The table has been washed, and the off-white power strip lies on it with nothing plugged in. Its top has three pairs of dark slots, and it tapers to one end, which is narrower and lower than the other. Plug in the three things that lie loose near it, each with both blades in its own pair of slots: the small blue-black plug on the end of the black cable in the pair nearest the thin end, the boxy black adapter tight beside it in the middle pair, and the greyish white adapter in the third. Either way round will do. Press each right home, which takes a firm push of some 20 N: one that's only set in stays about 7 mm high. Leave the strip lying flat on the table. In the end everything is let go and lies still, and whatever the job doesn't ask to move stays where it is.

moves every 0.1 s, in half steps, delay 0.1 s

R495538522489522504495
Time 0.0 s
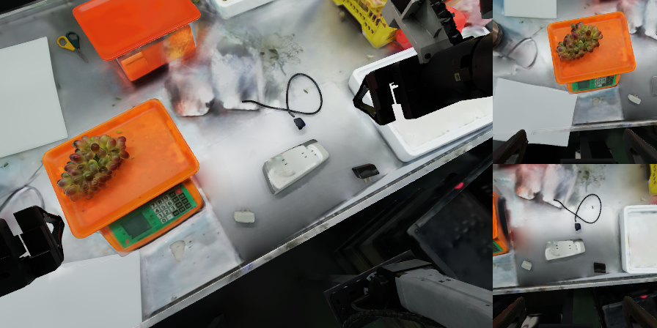C569 R547588311479588542592503539093 L430587261481588543592500539093

R490576544476544509494
R486610562467564512491
R483618573466574513494
R485612574468580514491
R486606572472584514493
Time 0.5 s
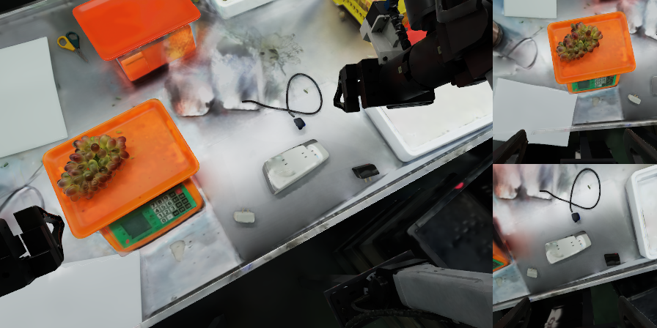C569 R545606319486595529599512511083 L430587261481588543592500539093

R484606572470586513491
R484610567468584512494
R484610567468584512491
R480604570470584513493
R479596574472584514491
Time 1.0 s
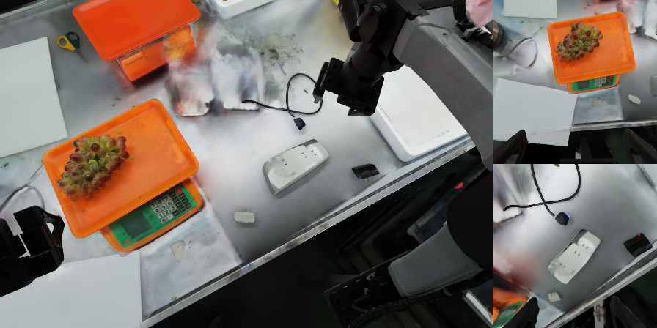C569 R541634333491599509589512455067 L430587261481588543592500539093

R479596574469584515494
R483606569468584514491
R485614563465584515493
R488612543469568511491
R490608528476554509494
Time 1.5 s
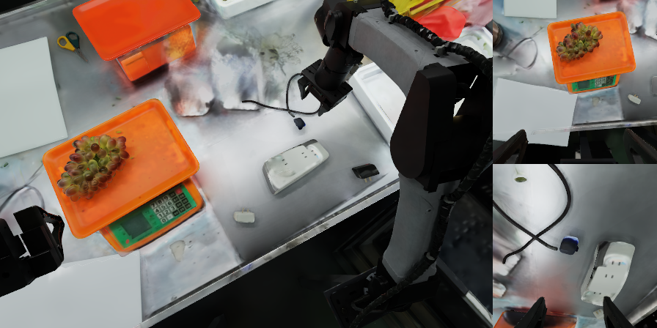C569 R537658347485599495557505418054 L430587261481588543592500539093

R494578513484536506491
R498552510491524505493
R502526505495514502500
R504512500496508500500
R505508493494506499500
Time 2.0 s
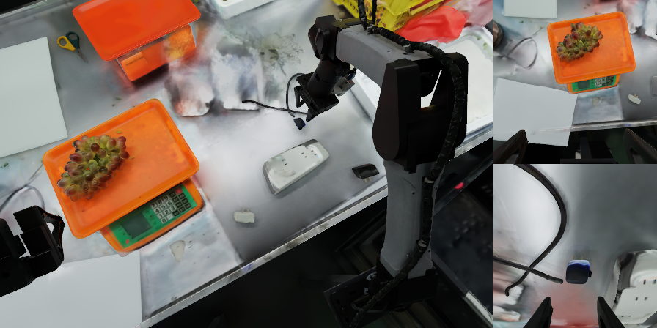C569 R535668350481598494545503411045 L430587261481588543592500539093

R507508490494504499500
R507508488492504499500
R507508488492504499500
R508508486492504499500
R507508488492502499500
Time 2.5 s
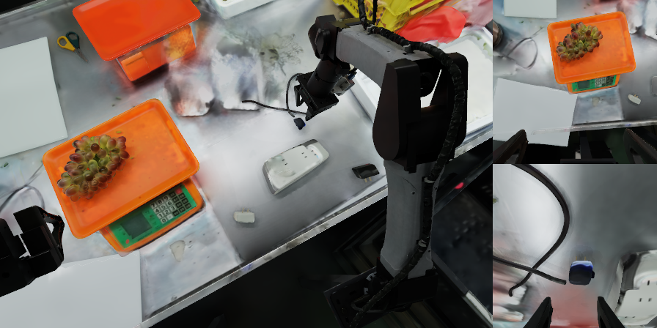C569 R535669350481598494544503410045 L430587261481588543592500539093

R505506489494500499500
R501504492
hold
hold
hold
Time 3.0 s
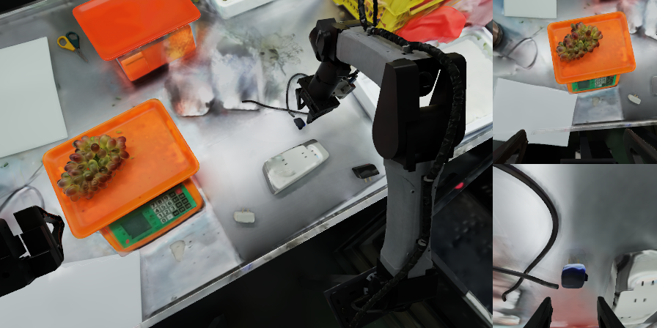C569 R536670348481598491543500410045 L430587261481588543592500539093

hold
R499498502
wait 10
R499512502502502501500
R497524501502504501500
R498538499
R498546499
R497546501
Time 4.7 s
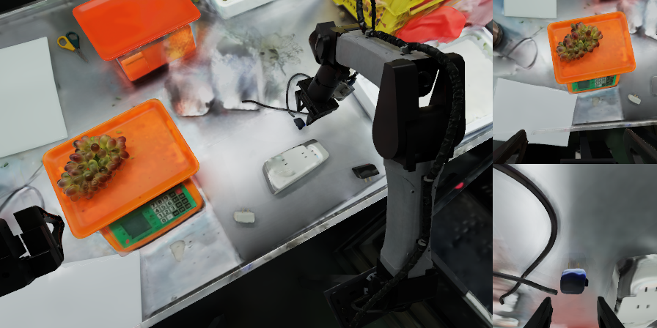C569 R536673348481598492543501410045 L430587261481588543592500539093

R498544499
R498534499
R498524499
R499518497
R500516496
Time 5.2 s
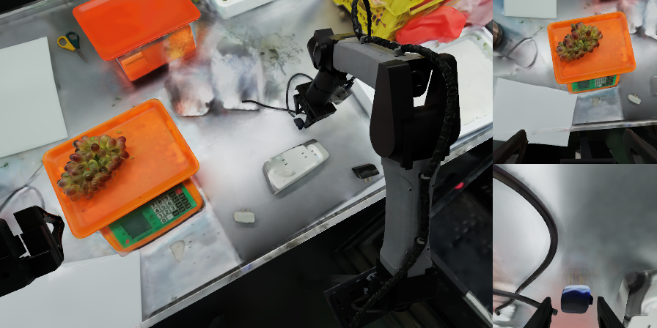C569 R536677349481598493543502410045 L430587261481588543592500539093

R499516493
R499516493
R499516493
R501512494
R500508496
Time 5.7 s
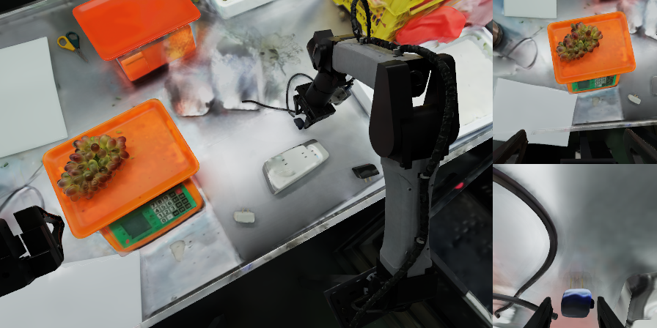C569 R536678349481598493542502409045 L430587261481588543592500539093

R499504497
hold
hold
R498500499500500500460
R500500500500500500460
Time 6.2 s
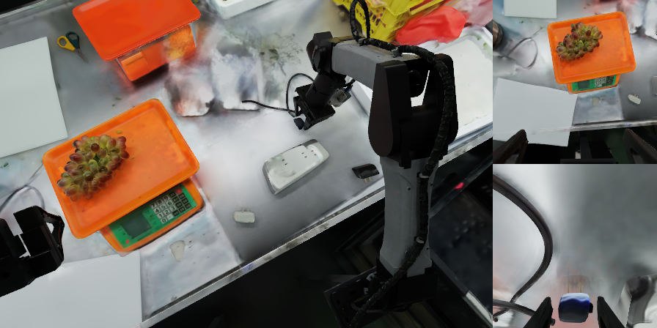C569 R536679348481598492542501409028 L430587261481588543592500539093

R500500500500500500473
R501500498500500500473
R500500500500500500473
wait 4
R502458490
R506414481500496500490
R516384453500492500490
R524356436502486501490
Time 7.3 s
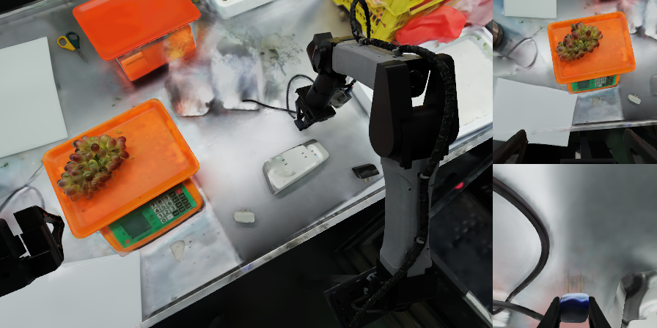C569 R536676345481598489542498409028 L430587261481588543592500539093

R533366414504480502490
R541394400503476503490
R541446407501478503490
R532480427501482503490
R516508468505486502490
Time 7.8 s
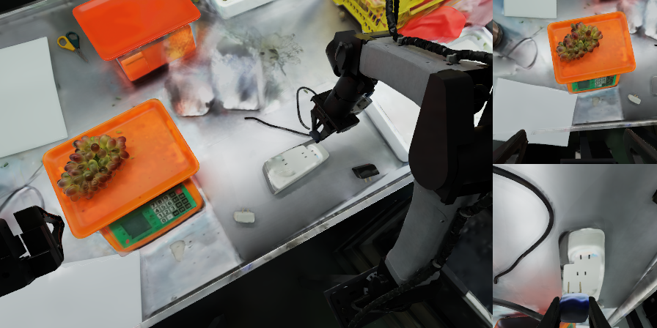C569 R542661327481597485550497414028 L430587261481588543592500539093

R507522499510490502490
R503520519514494502490
R502520520513496501490
R504516517510498502490
R503514512506498501490
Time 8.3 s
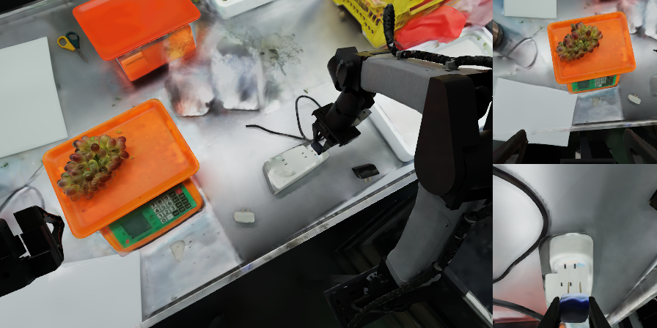C569 R543667324481597486554498416028 L430587261481588543592500539093

R504506511
R505500509
R506496507
R505496504
R505496504
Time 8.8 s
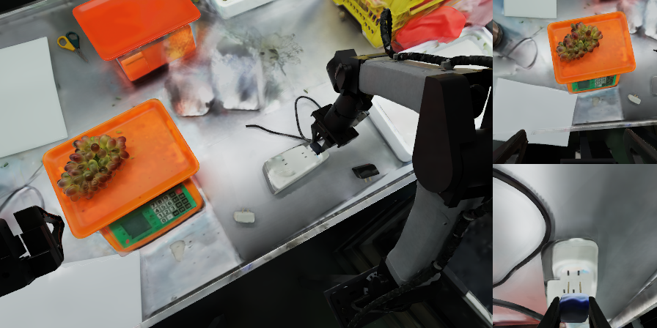C569 R543668325481597487554499416028 L430587261481588543592500539093

R505496504
R505496504
R505496504
R503496503
R501496503
R499496502
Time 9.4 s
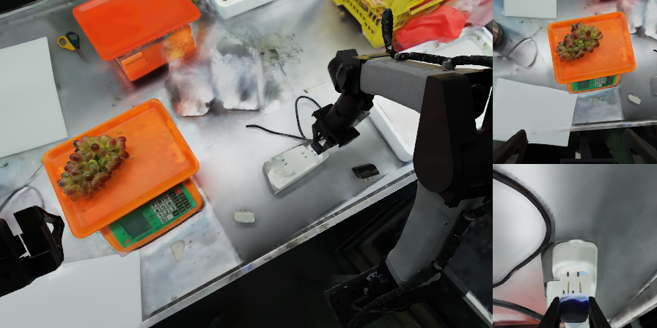C569 R544668325481597487554500416028 L430587261481588543592500539093

R499496502
R499496502
R499496502
R499496502
R499496502
R499496502
R499496502
R499496502
R499496502
R499496502
R499496502
R499496502
R499496502
R499496502
R496498505501502503490
R494500508503504503490
R494502508
R495504507
R495504507
R496504505
R497504503
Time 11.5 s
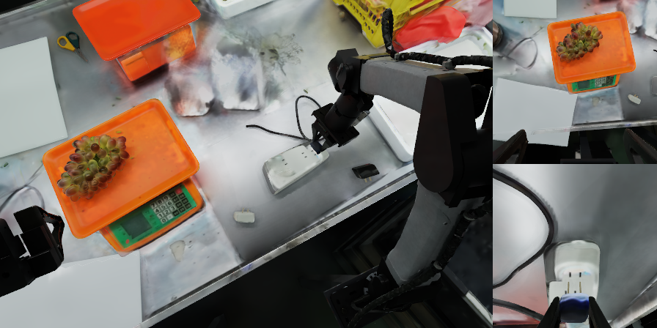C569 R543669326481597488554501416028 L430587261481588543592500539093

R497504503
R497504501
R497504501
R498504499
R499504497
R500504496
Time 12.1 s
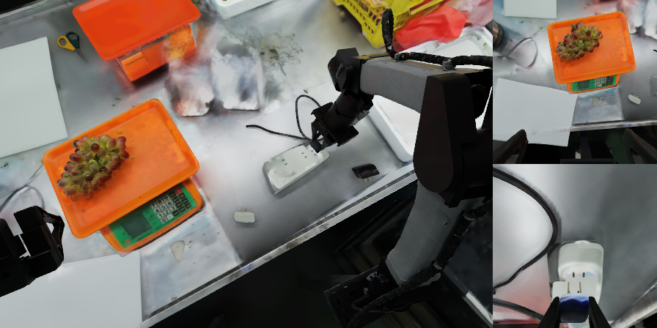C569 R543669326480597490553502415028 L430587261481588543592500539093

R500504496
R500504496
R500502496
R502502496
R502502496
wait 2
R502504496496500498490
R501506494
R501510494494500499490
R501514492494500499490
R501518492492500499490
R502522490492500499490
R501526492492500499490
R502524495492500499490
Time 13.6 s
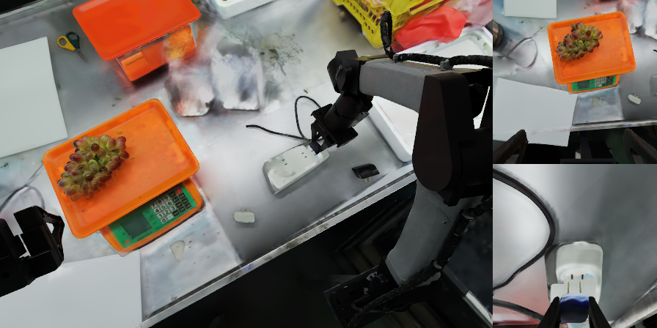C569 R543670326480597488553501415028 L430587261481588543592500539093

R502528495492500499490
R502528496494500499490
R500522500
R501522498496500498490
R502526496495500498490
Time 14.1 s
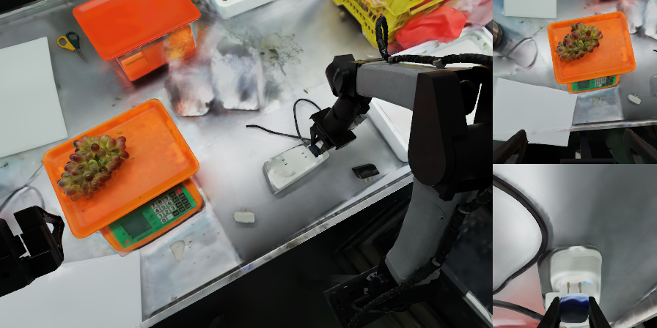C569 R543672325480597486553499415028 L430587261481588543592500539093

R502526496495500498490
R502530495492500499490
R504528491492500499490
R502526490492500499490
R503532488490498498490
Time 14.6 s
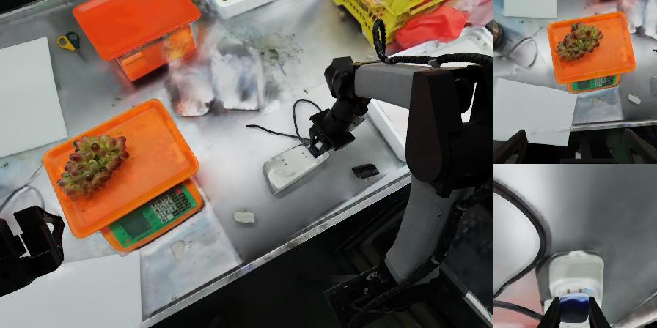C569 R543674325480597485553498415028 L430587261481588543592500539093

R504536486488498497490
R500500500500500500490
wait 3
R500510500
R500518500
R500526500
R500532500
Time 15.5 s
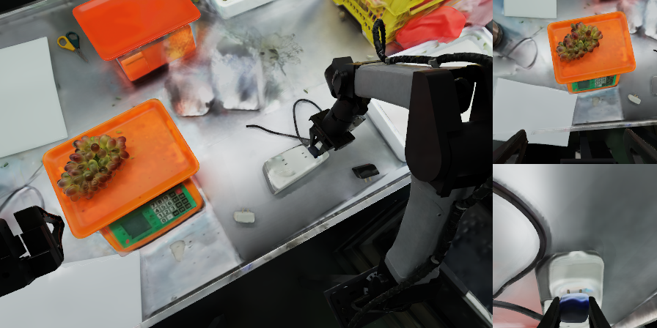C569 R543674325479597485553498415028 L430587261481588543592500539093

R500540500
R502546496
R500554496
R500560496
R500568496
R502574496
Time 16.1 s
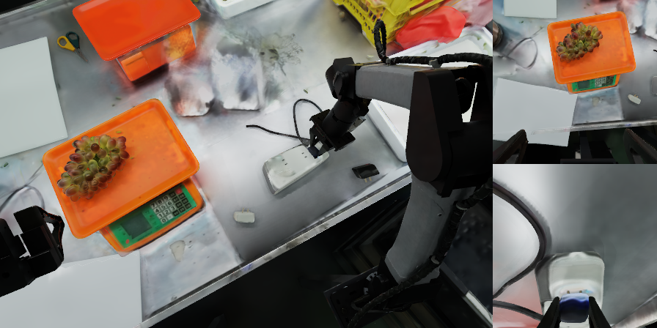C569 R543675325478596485553499415028 L430587261481588543592500539093

R502580496
R502584496
R500500500500500500490
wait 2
R498504504
R499504502501500498518
R499504502501500498518
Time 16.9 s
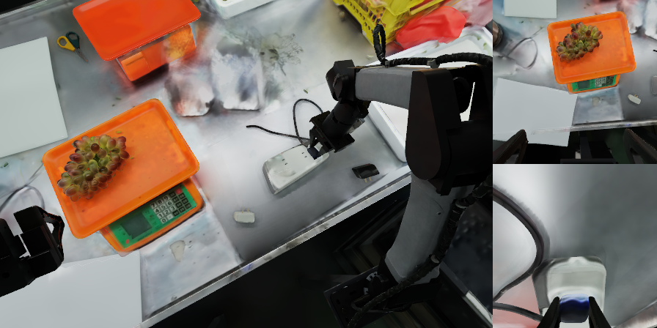C569 R543676325477596486552500415028 L430587261481588543592500539093

R501504503501500498516
hold
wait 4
R500488500500500500500
R500476500502500501500
R500450500506500501500
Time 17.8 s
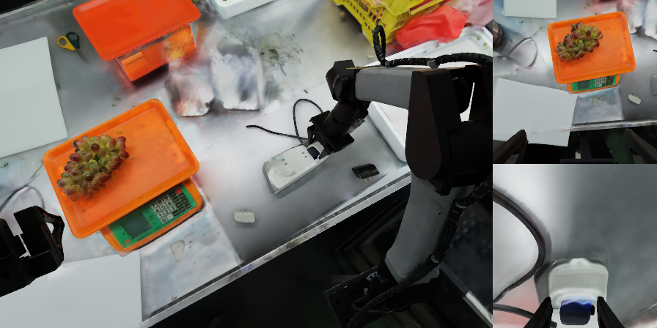C569 R543677325477596486552500415044 L430587261481588543592500539093

R499426502510500502500
R516422498504478500500
R532434492496456498500
R547454483487436494509
R559464475481426494509
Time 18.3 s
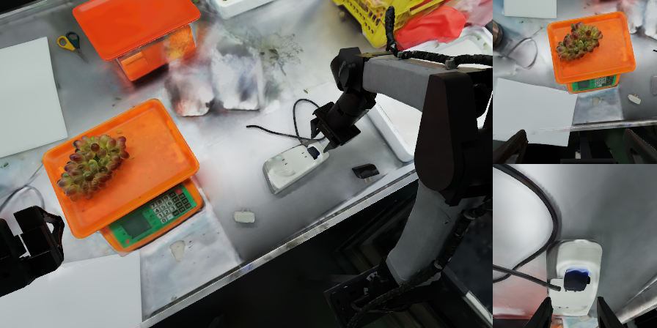C569 R544667326479597487561503421046 L430587261481588543592500539093

R566484463475422491511
R566494459473418492507
R566504459475416493511
R565508465478416495508
R566514468479416497511
